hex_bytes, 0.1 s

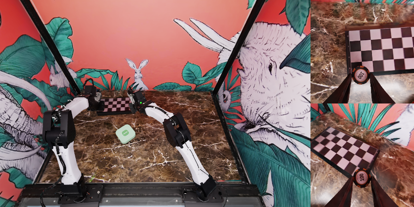R -142 791 633, -44 68 59, 80 0 60, 38. L -368 797 611, 0 88 47, 100 -1 2, 39. Camera 869, 1 77 64, 100 -2 0

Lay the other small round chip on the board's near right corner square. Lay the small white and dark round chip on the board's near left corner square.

8008008008008008009FC8037FE8038008008009EC
